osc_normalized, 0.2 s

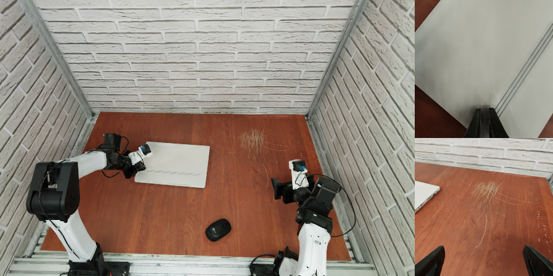R 286 -337 152, 87 24 -43, 26 -97 -1, 88. L 401 228 33, 36 -44 -82, -85 -51 -10, 10. Camera -133 -76 900, 63 2 -78, 2 -100 -2

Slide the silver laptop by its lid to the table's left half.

[0.000, 0.000, 0.000, 0.000, 0.000, 0.000, -1.00, 0.014, 0.001, 0.009, -0.004, -0.013, 0.001, 0.79]
